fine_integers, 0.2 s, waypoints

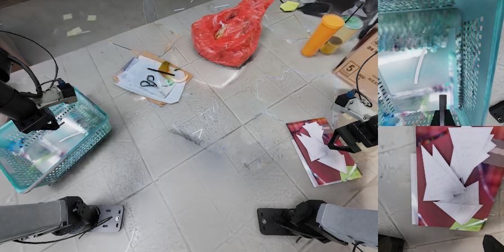R 218 -452 131, -1 0 -100, 32 -95 0, 92. L 244 405 149, 0 0 -100, -66 -75 0, 6. Camera 58 7 558, 43 0 -90, 2 -100 0
21794,-45186,13056,-30984,-5028,166,9160,24401,40471,14886,-29387,11094,-16,614

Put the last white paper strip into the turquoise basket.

21778,-45189,12968,-30920,-4999,300,9216,24322,45471,10886,-29140,11760,220,240
